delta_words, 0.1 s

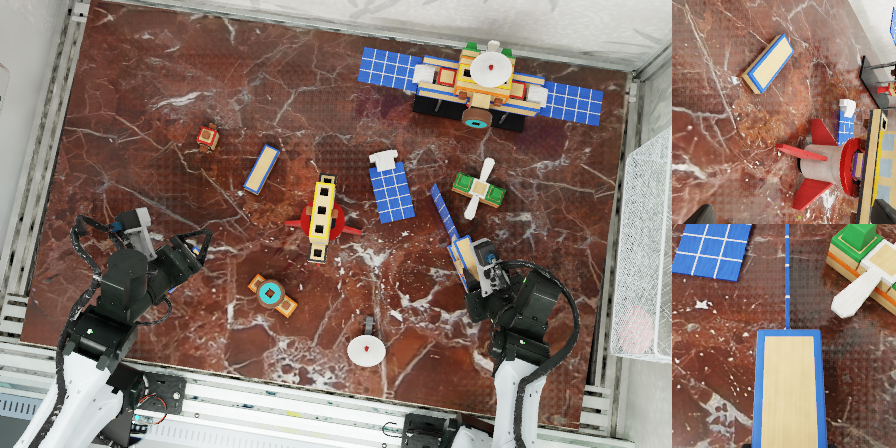R 250 1281 141, -26 71 65, 93 0 37, 31. L -241 1203 181, 49 57 66, 62 -76 21, 69. Camera 1361, 0 98 17, 100 0 0

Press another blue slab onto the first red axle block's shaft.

R left 1 down 2 tipaway 0 close 31 L right 0 tipaway 0 open 1
